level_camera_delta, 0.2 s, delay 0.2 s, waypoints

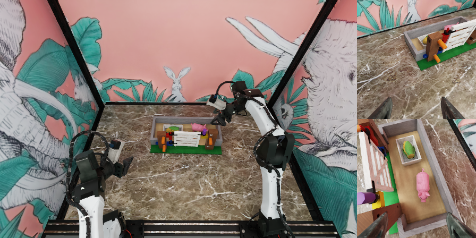R 189 699 587, -63 76 16, 30 4 95, 80. L -227 689 359, 37 49 79, 90 0 -43, 64. Camera 884, 0 77 64, 100 -1 0

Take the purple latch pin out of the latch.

R510440450506498506501 L500500500499500500501
